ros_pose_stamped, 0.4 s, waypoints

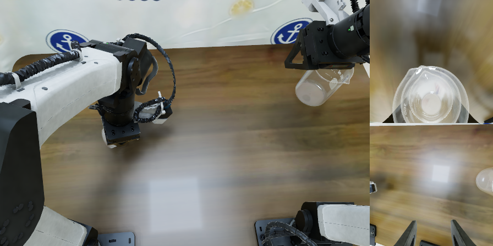R 286 -206 230, 31 24 -92, 13 -97 -22, 44. L 249 161 46, -2 19 -98, -97 -24 -3, 51. Camera -5 45 608, 43 -6 -90, -8 -100 3
right_pose: {position: {x: 0.2864, y: -0.2060, z: 0.2304}, orientation: {x: -0.979, y: -0.045, z: -0.163, w: 0.117}}
right_gripper: {position: 0.0440}
left_pose: {position: {x: 0.2491, y: 0.1608, z: 0.0460}, orientation: {x: -0.785, y: 0.612, z: 0.067, w: 0.068}}
left_gripper: {position: 0.0509}

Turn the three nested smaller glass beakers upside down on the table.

right_pose: {position: {x: 0.2982, y: -0.1505, z: 0.1789}, orientation: {x: -0.966, y: -0.063, z: -0.108, w: 0.228}}
right_gripper: {position: 0.0256}
left_pose: {position: {x: 0.2385, y: 0.1711, z: 0.0398}, orientation: {x: -0.776, y: 0.602, z: 0.145, w: 0.115}}
left_gripper: {position: 0.0450}
